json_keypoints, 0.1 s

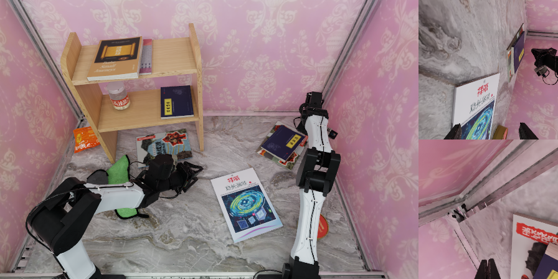R 619 -504 64, 50 -36 -79, -62 49 -62, 0. L 353 -13 92, 50 -72 -48, 28 -38 88, 53. Camera -121 -53 877, 63 0 -78, 0 -100 0
{"right": {"points": [558.6, -461.1, 158.8, 625.3, -508.7, 70.6, 613.0, -498.9, 58.3]}, "left": {"points": [292.2, 73.9, 148.7, 362.9, -26.6, 123.6, 342.4, 1.3, 59.6]}}

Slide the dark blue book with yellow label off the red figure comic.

{"right": {"points": [560.1, -457.4, 148.8, 625.6, -504.9, 59.6, 612.9, -495.3, 47.5]}, "left": {"points": [292.3, 73.8, 148.7, 363.1, -26.7, 123.9, 342.5, 1.3, 59.5]}}
